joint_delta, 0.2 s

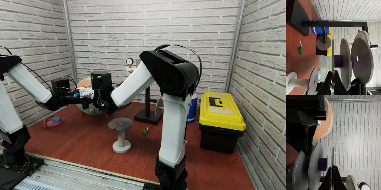R joints 67 89 47 42 42 -92, 274 54 265, 90 43 -1, 0 3 100, 4. L joints -14 82 24 58 49 -90, 307 92 202, 44 -90 -1, 1 0 100, 4. Camera -350 -300 462, 92 24 -32, 25 -97 0

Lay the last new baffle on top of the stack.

R494523502528483508496 L500500500500500500496
